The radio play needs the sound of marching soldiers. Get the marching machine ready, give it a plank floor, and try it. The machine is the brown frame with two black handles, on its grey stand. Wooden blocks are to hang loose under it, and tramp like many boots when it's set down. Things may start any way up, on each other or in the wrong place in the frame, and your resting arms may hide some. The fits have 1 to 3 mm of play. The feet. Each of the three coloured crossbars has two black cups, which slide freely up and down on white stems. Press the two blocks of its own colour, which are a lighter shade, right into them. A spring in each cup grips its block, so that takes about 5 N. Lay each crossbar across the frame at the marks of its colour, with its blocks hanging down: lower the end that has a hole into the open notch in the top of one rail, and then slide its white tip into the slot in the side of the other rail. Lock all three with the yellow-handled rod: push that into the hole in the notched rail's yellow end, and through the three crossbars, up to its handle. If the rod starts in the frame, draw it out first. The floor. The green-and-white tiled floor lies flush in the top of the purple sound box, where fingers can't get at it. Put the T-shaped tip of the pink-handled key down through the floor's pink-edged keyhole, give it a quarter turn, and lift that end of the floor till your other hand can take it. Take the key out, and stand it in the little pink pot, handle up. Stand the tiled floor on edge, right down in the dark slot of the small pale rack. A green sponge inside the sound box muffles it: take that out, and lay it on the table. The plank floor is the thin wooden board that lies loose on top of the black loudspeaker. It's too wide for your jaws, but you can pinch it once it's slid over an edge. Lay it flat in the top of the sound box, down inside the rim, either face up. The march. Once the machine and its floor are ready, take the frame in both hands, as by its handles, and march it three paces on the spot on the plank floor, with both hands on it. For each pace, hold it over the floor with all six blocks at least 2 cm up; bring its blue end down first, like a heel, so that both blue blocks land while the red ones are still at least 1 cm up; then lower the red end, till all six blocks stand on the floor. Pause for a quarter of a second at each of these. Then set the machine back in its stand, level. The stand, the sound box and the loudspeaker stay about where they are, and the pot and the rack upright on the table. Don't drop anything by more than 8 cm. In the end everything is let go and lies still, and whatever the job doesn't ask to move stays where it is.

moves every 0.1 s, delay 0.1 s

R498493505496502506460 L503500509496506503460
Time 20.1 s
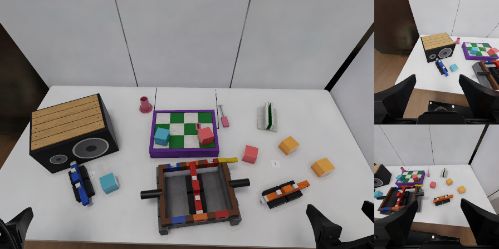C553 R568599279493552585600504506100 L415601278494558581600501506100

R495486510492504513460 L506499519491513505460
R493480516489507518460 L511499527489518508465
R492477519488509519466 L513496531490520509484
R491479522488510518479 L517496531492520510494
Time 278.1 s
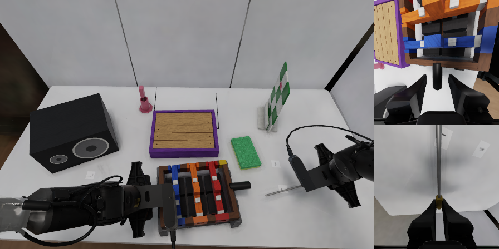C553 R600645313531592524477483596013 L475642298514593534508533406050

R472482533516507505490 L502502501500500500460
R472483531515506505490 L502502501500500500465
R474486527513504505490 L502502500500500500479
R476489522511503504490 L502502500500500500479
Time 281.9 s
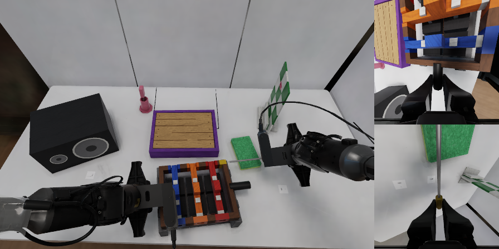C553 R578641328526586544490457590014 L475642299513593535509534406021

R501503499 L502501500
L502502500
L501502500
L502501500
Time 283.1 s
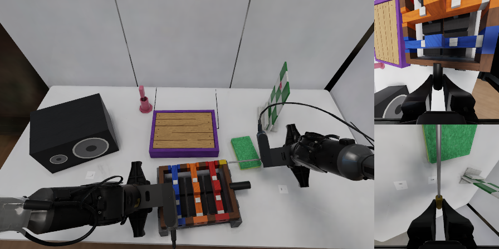C553 R578641328526586543490458590014 L475642299513593535509534406021

R497500499 L502501500
R497500499 L502501500
R497500499 L502501500
R496500499 L502501500
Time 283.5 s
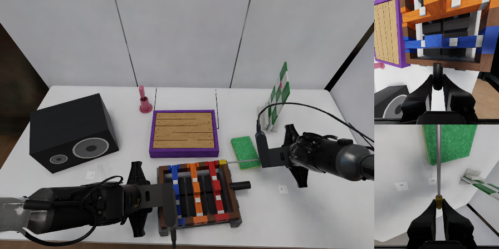C553 R577641327526586543490458590014 L475642299513593535509534406021

R496500500 L501502500
R496500500 L502501500
R496500500 L502501500
R495500500 L502501500
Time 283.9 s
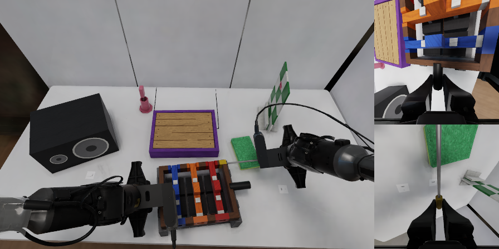C553 R576642327526587542490459591014 L475642299513593535509534406021

R494499500 L502501500
R493499500 L501501500
R493500499 L502501500
R500500500 L502501500
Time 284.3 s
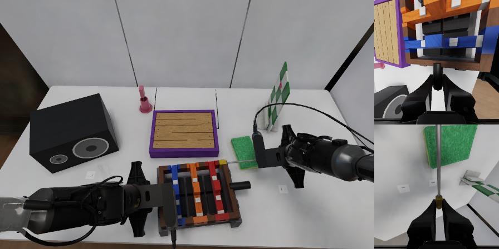C553 R575641327528586542491459591014 L475642299513593535509534406021

R500500500500500500490 L502501500
L501501500
L502501500
R496501501 L502501500
R493502501500498502490 L501502500
R491503502 L502501500
R489503501 L502501500
R486502500500498503490 L501502500
R486502500500498503490 L502501500
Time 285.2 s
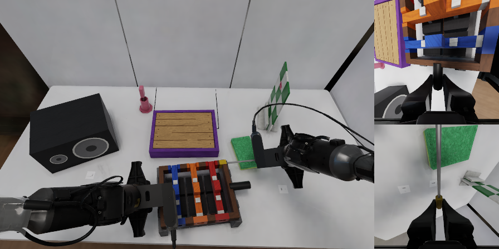C553 R574641327528586542491459591014 L475642299513593535509534406022

R488501500500498503490 L502501500
R487501499500500502490 L502501500
R487500499 L502501500
R488500499 L502501500
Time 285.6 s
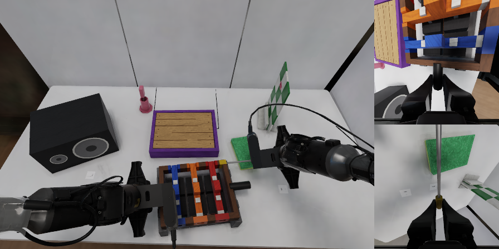C553 R571642327526587542491459591014 L475642299513593535509534406022

R489500499500501500490 L502501500
R490500499 L502501500
R491499499 L502501500
R492499499 L501501500
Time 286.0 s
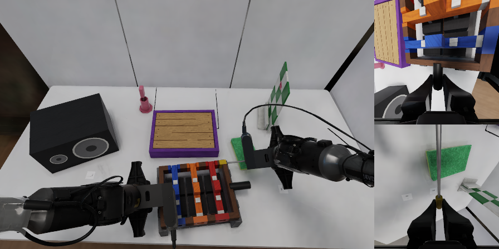C553 R567642327526587543490458590014 L475642299513593535509534406022

R493500498 L501501500
R492500498 L502501500
R492500498 L502501500
R492500498 L501501500
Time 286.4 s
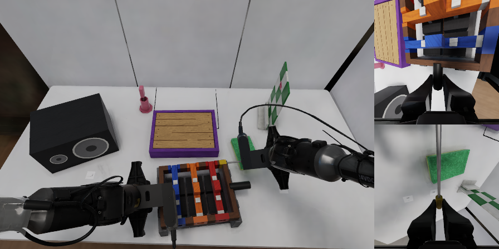C553 R565642326526587543490458590014 L475642299513593535509534406022

R492500498 L501501500
R492500498 L502501500
R492500498 L502501500
R492500498 L501501500
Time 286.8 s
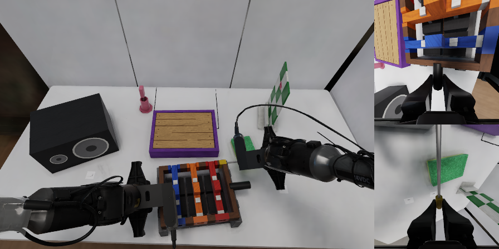C553 R562642326526586543490458590014 L475642299513593535509534406022

R491501498 L502501500
R489501498 L502501500
R488501498500500503490 L501501500
R488501498500499503490 L502501500
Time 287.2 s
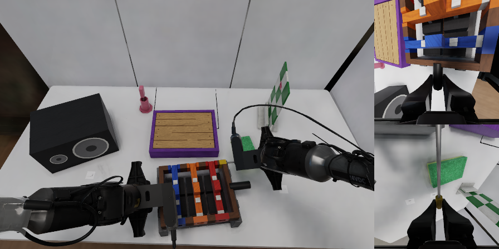C553 R560641326527586543490458590014 L475642299513593535509534406022

R489501498 L502501500
R488501498500500501490
R486500498500501499490 L501501500
R487500498500501500490 L501501500
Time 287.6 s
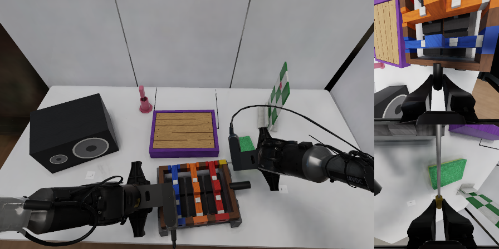C553 R558642326527586543491458590014 L475642299513593535509534406022

R487500499499500502490 L502501500
R488501499 L501501500
R487501499 L502501500
R486501499 L502501500
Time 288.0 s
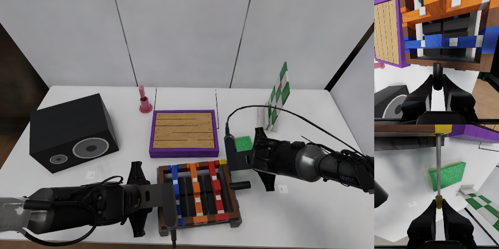C553 R556642325528586542491459591014 L475642299513593535509534406022

R485501498 L502501500
R485501498 L502501500
R485501498 L501501500
R484501498 L501501500
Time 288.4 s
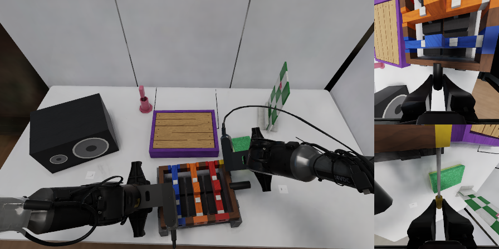C553 R554641325528586542491459591014 L475642299513593535509534406022

R485501498 L502501500
R484501498 L502501500
R484501498 L501501500
R484501498500499503490 L502501500
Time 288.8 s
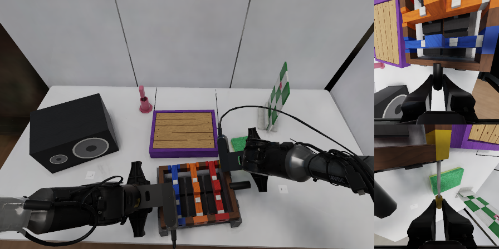C553 R551641325529586542491459591014 L475642299513593535510534406022

R484500498500499503490 L502501500
R484500498
R484501498500500501490 L501502500
R484501498500501500490 L502501500
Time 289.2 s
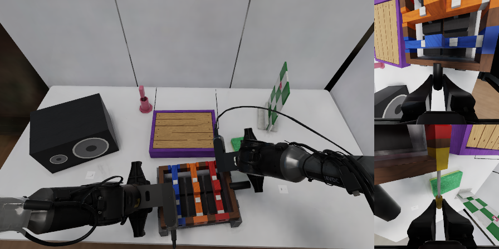C553 R549641325529586542490459590014 L475642299513593535510534406022

R485501498 L502501500
R487501498 L501501500
R487501498 L502501500
R487501498 L502501500
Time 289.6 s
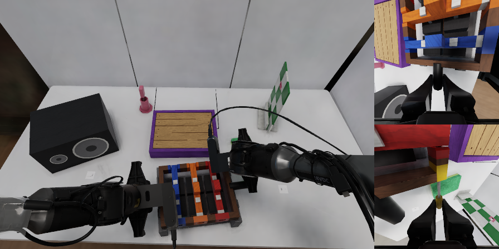C553 R545641324529585543490458590014 L475642299513593535510534406022

R488501498 L502501500
R488501498 L501501500
R487501498 L502501500
R488501498 L502501500
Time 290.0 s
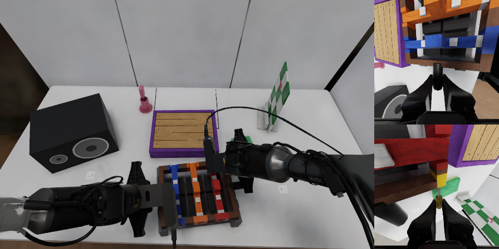C553 R543641324529585543490458590014 L475642299513593535510534406022

R488501498 L502501500
R487501498 L502501500
R488501498 L502501500
R488500497 L502501500
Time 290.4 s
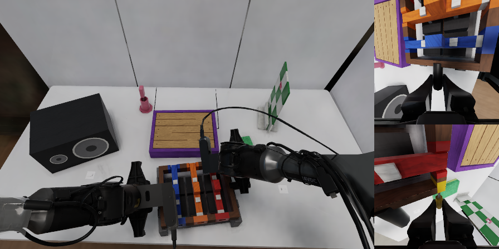C553 R540641324530585543490458590014 L475642299513593535510534406022

R488500497 L501501500
R488500497 L502501500
R488500497 L502501500
R488500497 L501501500
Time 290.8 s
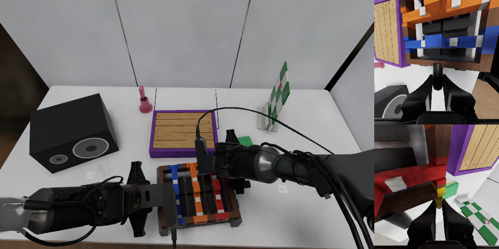C553 R537641324529586543490458590014 L475642299513593535510534406022

R489500497 L502501500
R492500498 L502501500
R495500498 L502501500
R496500498 L502501500
